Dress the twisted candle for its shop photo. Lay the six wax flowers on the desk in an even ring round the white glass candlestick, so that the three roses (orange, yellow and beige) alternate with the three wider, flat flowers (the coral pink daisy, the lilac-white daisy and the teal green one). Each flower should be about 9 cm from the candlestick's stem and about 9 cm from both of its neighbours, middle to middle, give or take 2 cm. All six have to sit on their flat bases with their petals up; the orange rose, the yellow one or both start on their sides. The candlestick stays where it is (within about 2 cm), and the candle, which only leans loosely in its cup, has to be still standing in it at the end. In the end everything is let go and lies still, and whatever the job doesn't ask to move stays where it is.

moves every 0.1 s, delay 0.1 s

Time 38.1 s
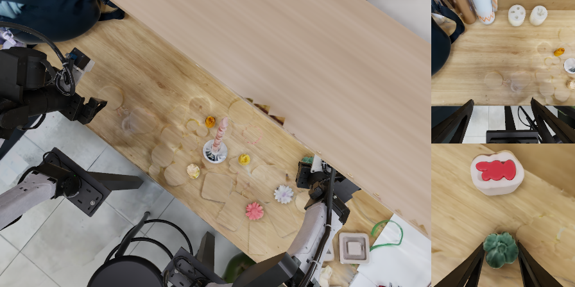C582 R574720265507586550599499487049 L427676307531586541579500439091

R500491500500500500506
R502480502501500499500
R492467510502494498500
R483453519503488496500
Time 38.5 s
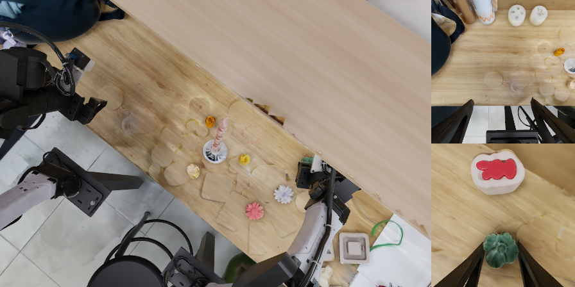C582 R573720264506587549599501487049 L427676307531586541579500439091

R466452533504478494500
R455452545506471493500
R447459550507466494500
R444466550507465495500
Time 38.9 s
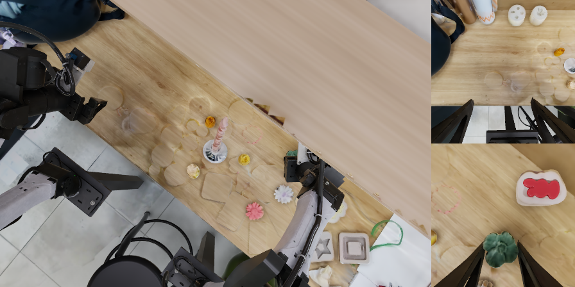C582 R559715271494589544600503507049 L427676307531586541579500439091

R443472549507463495500
R441481546507462496500
R440493539506460498500
R440500531505459500500
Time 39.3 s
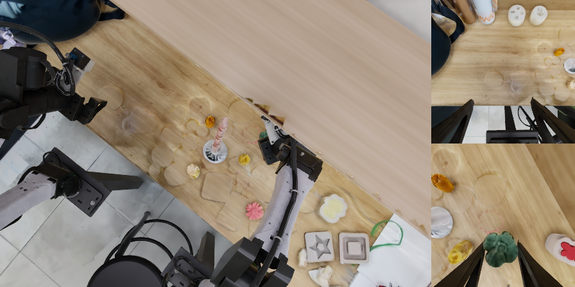C582 R539709284480589541590500544049 L427676307531586541579500439091

R448506522505462501500
R455510516506466502500
R471515508504476502500
R483517504503485503500
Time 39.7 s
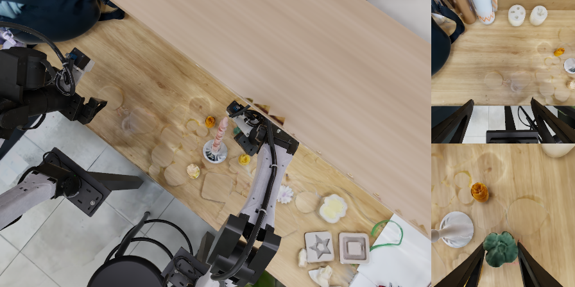C582 R522715288464588530569503573049 L427676307531586541579500439091

R494512506504492502500
R498509509505495501500
R498505506504497501500
R496504502502498502500
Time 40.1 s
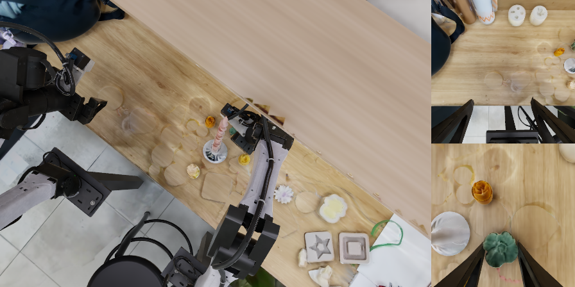C582 R521719290463588530563500578049 L427676307531586541579500439091

R495502500501498503500
R496500501501498503500
R496500501501498502500
R496500501501498502500
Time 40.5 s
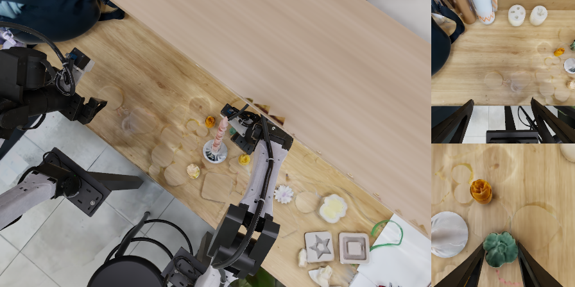C582 R521720290462588530562500578049 L427676307531586541579500439091

R497500501
R497501501
hold
hold
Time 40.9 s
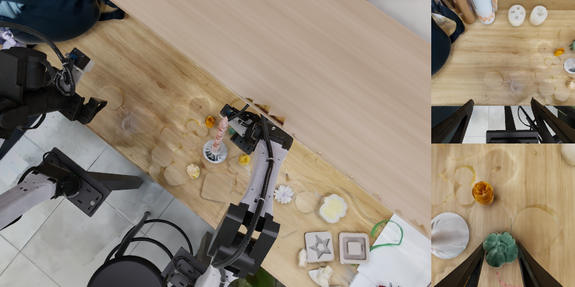C582 R520720290461587530561500579049 L427676307531586541579500439091

hold
hold
R500500501500500500520
R500500501500500500520
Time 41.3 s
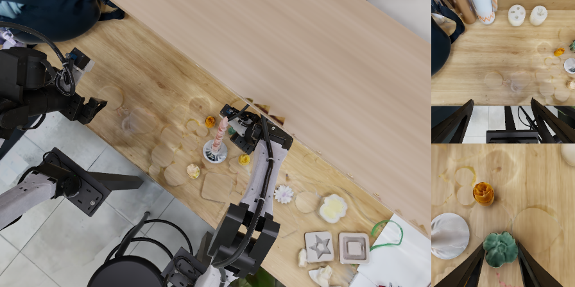C582 R520720290460587530561500579053 L427676307531586541579500439091

R501498501500500500511
R501495502
R506487501502500499500
R511479501504500498500
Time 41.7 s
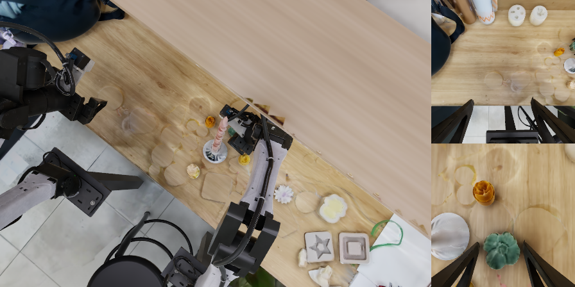C582 R520720289460587529561502579068 L427676307531586541579500439091

R518466501505501498500
R523453501507502497500
R533451493507510499500
R537452484505516501500
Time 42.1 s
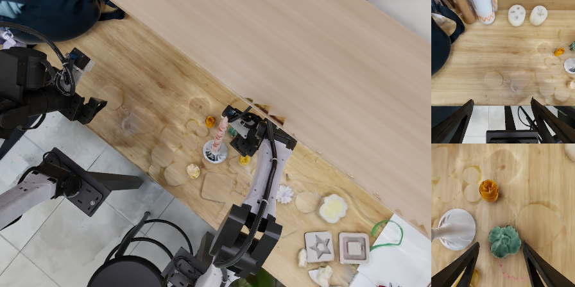C582 R522717287459587527561504579068 L427676307531586541579500439091

R545457471505521502500
R549468459504524502500
R550478451504520500500
R549481448505514498500
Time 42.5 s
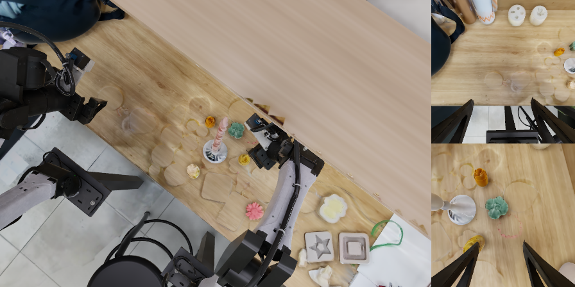C582 R536709277463585537576504565068 L427676307531586541579500439091

R543482445505506495508
R539482441505500493508
R534484437504495492508
R531486435503493491505
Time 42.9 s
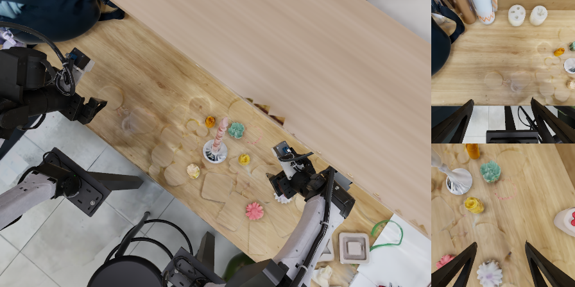C582 R550708259467585541582504557076 L427676307531586541579500439091

R526490440502493492507
R522494445501495493500
R512501465500496494500
R502507482500496495500
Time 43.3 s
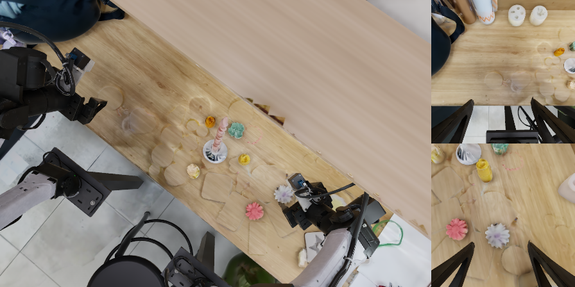C582 R558708241467585541581503559084 L427676307531586541579500439091

R498503493500497496500
R499499495499498496500
R500496496499499496500
R500496496499500496500
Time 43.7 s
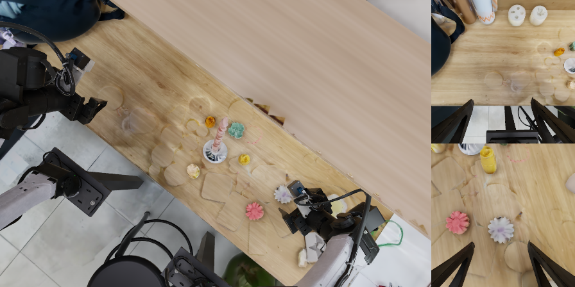C582 R558711238467585540580503561084 L427676307531586541579500439091

R500496496499500497500
R500495496499500497500
R501494497500500497500
R501494498
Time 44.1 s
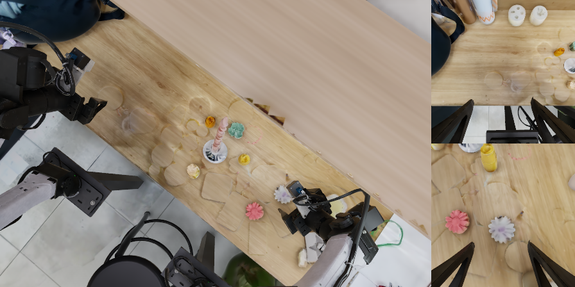C582 R558711237467586539579503561084 L427676307531586541579500439091

R501495499
R501497500
hold
hold
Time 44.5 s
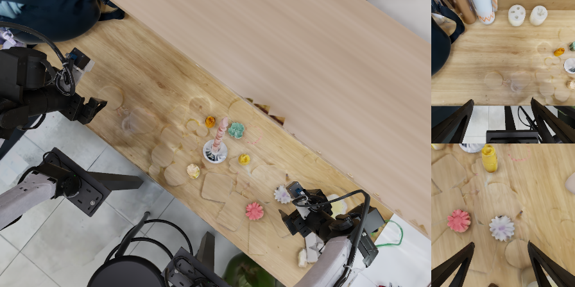C582 R558710237469586539579501561084 L427676307531586541579500439091

hold
R496507501499500501500
R491514502499500502500
R487521505499500503500
R487524508498501503500
R490522509499501503500
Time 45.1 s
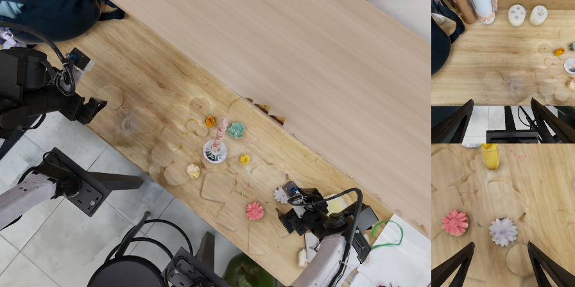C582 R556714238469587540578500562084 L427676307531586541579500439091

R493520509499502503500
R496517506499502503500
R496516504498502503500
R496514502498502504500
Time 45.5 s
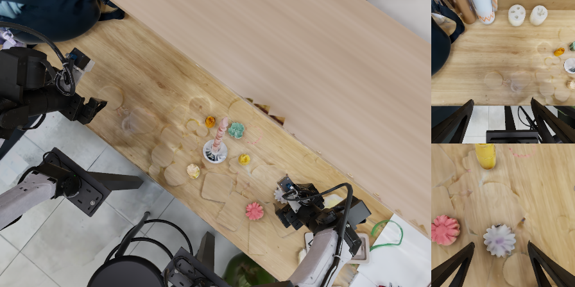C582 R556716241472587541578496562084 L427676307531586541579500439091

R495513500497502505500
R495513499497502505500
R495513499497501505500
R495513499497501505500
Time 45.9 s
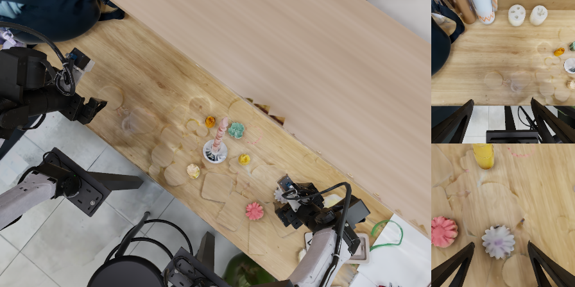C582 R556717242472587541579496562084 L427676307531586541579500439091

R495513499498501505500
R496510500498501504500
R498506500
R499502501
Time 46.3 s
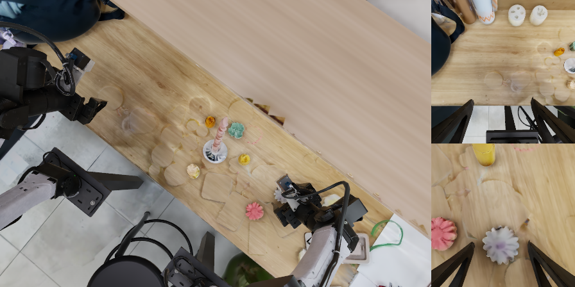C582 R555720241470587540579499561084 L427676307531586541579500439091

hold
hold
hold
R500500501501500500460
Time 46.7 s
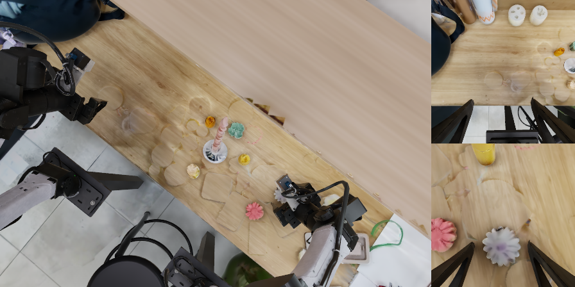C582 R555720241469587539579500561084 L427676307531586541579500439091

R500500501501500500460
R500500501501500500460
R500500501501500500460
R500500501500500500460
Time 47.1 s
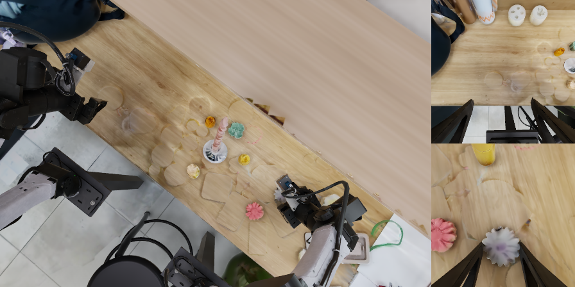C582 R555720241469587540579500561054 L427676307531586541579500439091

R500500500500500500460
R502490502501500499506
R505481503502500498500
R496469506502498497500
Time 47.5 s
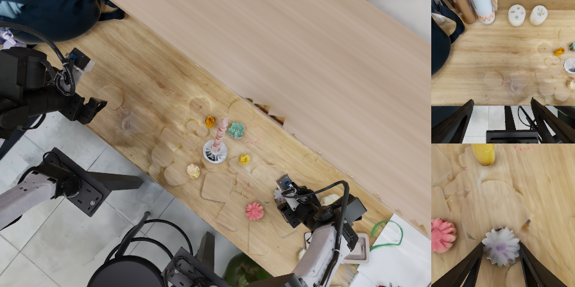C582 R554720241469586539579501561055 L427676307531586541579500439091

R489458509503497496500
R467457512503494496500
R451461514503492497500
R434474512501490499500
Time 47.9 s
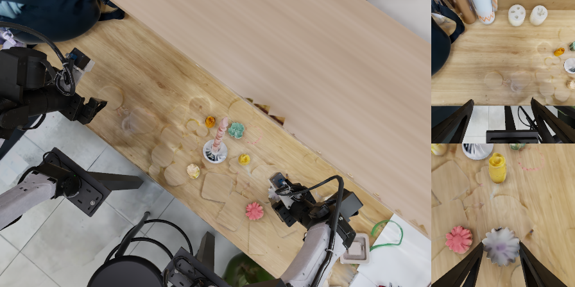C582 R547713244466586537576501565055 L427676307531586541579500439091

R428486510499490501500
R430493509499491500500
R434495511500492499500
R446503507500495500500
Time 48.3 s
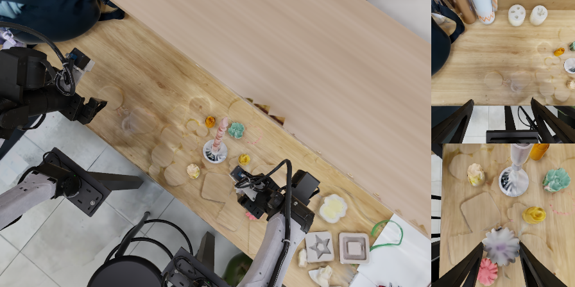C582 R522710248459586530564504576055 L427676307531586541579500439091

R456511504499497500500
R476518501
R490519501500501499500
R501516503502502498500
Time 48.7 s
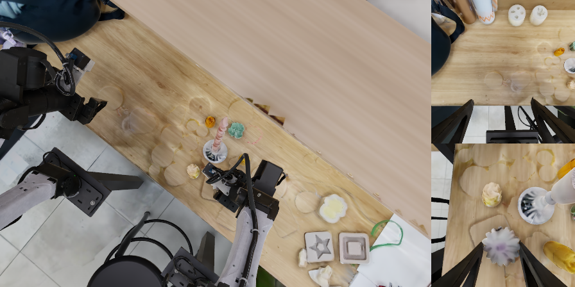C582 R508716250458586528559503580055 L427676307531586541579500439091

R503515503502502498500
R502509501
R501504499
R500502498
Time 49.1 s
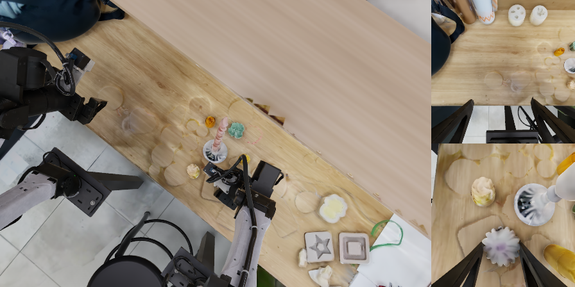C582 R509720252459586531561500579055 L427676307531586541579500439091

R500501498
R500501498
hold
hold
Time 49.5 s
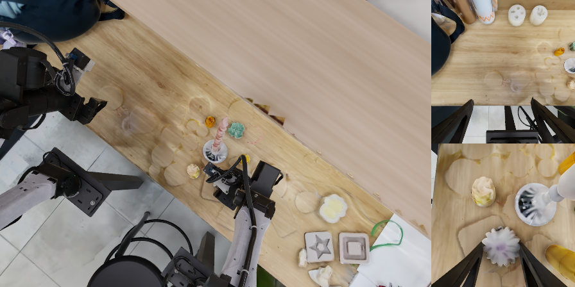C582 R508720252459586531561500579055 L427676307531586541579500439091

hold
R501500499500500499520
R501500499500500499520
R501498500500500499511
R501496501
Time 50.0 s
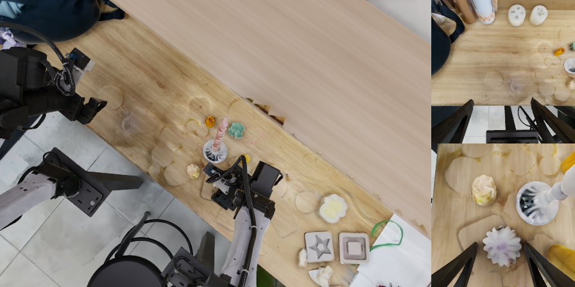C582 R508720251460586530561501579073 L427676307531586541579500439091

R506489501502500499500
R511483501503500498500
R518466503506499496500
R526450507509499494500
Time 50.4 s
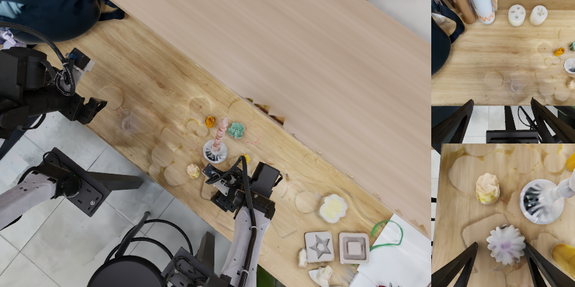C582 R508720249459587528561504579073 L427676307531586541579500439091

R539446499507499488500
R546453485502499483500
R552470467495499480500
R556482458490498478500
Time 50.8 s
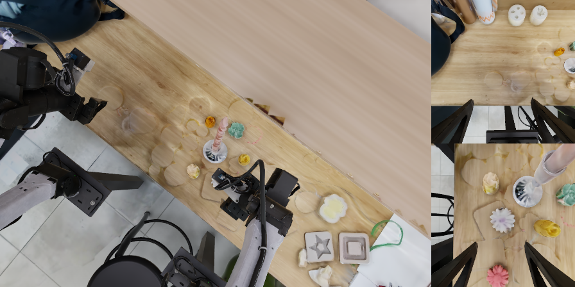C582 R517708244465590526563502578073 L427677307531586541579500439091

R554490458489497479507
R550494460490496480507
R536500476494496485500
R522506488498496489500
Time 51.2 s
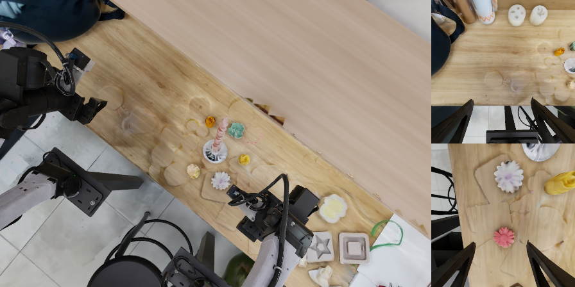C582 R530707230479597513563504577080 L427677307531586541579500439091

R511505496499496493500
R505503495499498497500
R504499497
R504499498
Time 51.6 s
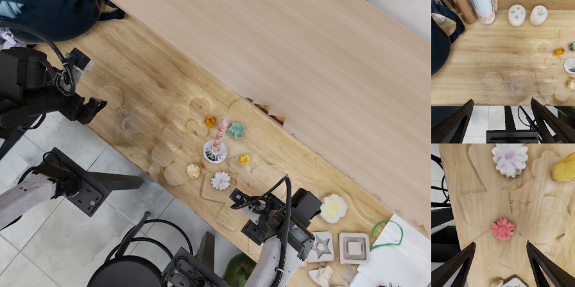C582 R533709228484598511562501579080 L427677307531586541579500439091

R503499498
R503498498
R503499498
R503499499
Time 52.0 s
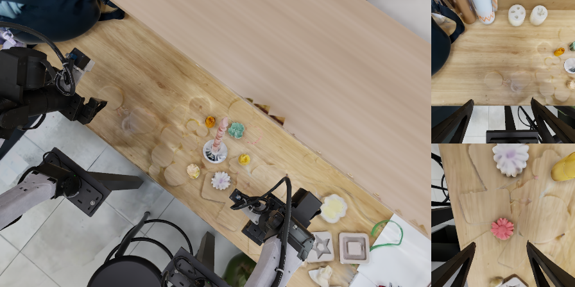C582 R533709228485598510561501579080 L427677307531586541579500439091

R502499499
hold
hold
hold
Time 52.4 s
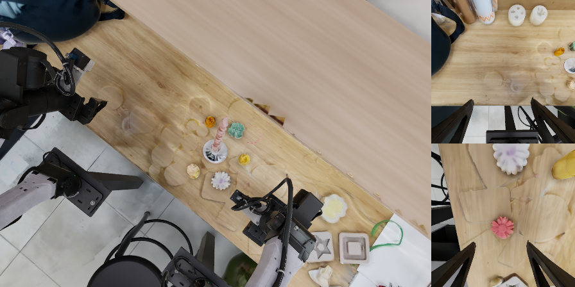C582 R534709227485598510561501579080 L427677307531586541579500439091

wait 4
R497507499
R494515498499500501500
R491523497498500502500
R491526499497500503500
R493525501498500502500
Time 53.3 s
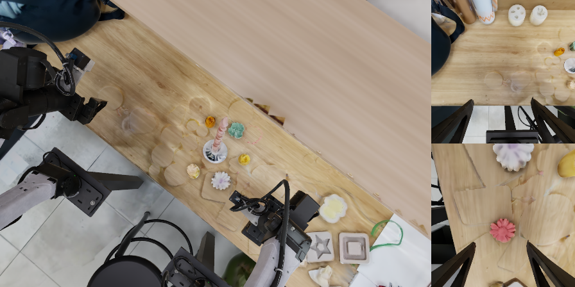C582 R534713227486598512561499579080 L427677307531586541579500439091

R494524503498500502500
R495519503
R496515503498500502500
R495511501
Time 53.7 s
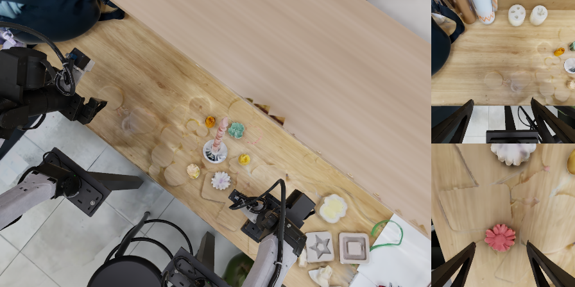C582 R534718228488598513561497580080 L427677307531586541579500439091

R494509500498500502500
R494508499497500503500
R494508500497500503500
R494507500497500503500
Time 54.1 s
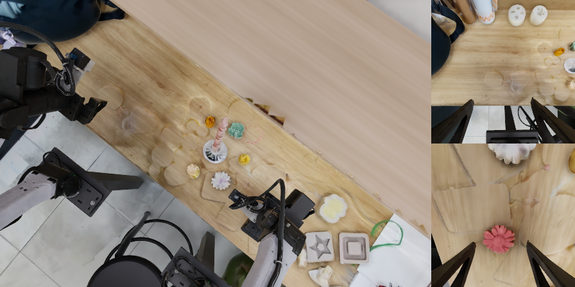C582 R534719229488598513561497580080 L427677307531586541579500439091

R494507500497500503500
R496505500
R498503500
hold
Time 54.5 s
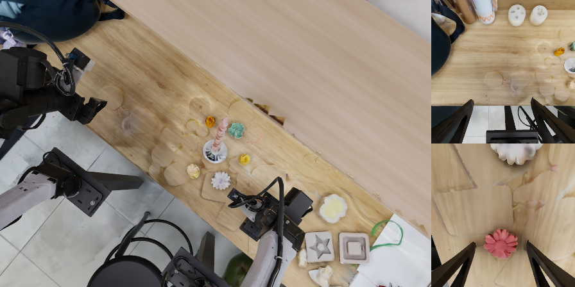C582 R533720229486598511560500580080 L427677307531586541579500439091

hold
hold
hold
R500499501501500500460
R501500501501500499460
